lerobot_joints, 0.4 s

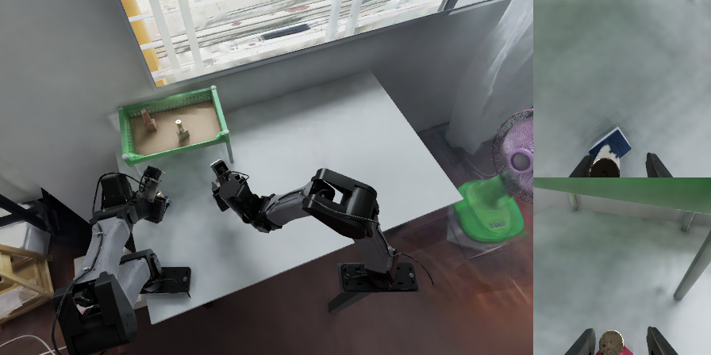R joints 66 118 59 32 28 13, 279 133 72, 74 52 -42, 57 -82 1, 42. L joints 15 51 20 -27 23 28, 222 308 59, 57 -24 -79, -35 -94 3, 41. Camera -175 -8 937, 47 0 -88, -2 -100 -1
{"right_j1.pos": 66.2, "right_j2.pos": 118.1, "right_j3.pos": 59.2, "right_j4.pos": 31.8, "right_j5.pos": 28.2, "right_j6.pos": 13.0, "right_grip.pos": 46, "left_j1.pos": 14.7, "left_j2.pos": 50.7, "left_j3.pos": 19.7, "left_j4.pos": -26.7, "left_j5.pos": 22.5, "left_j6.pos": 28.1, "left_grip.pos": 45}

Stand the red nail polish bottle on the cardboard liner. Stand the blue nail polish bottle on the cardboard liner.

{"right_j1.pos": 66.0, "right_j2.pos": 120.7, "right_j3.pos": 59.7, "right_j4.pos": 34.2, "right_j5.pos": 25.8, "right_j6.pos": 11.4, "right_grip.pos": 35, "left_j1.pos": 14.2, "left_j2.pos": 51.4, "left_j3.pos": 19.3, "left_j4.pos": -22.0, "left_j5.pos": 21.5, "left_j6.pos": 26.8, "left_grip.pos": 34}
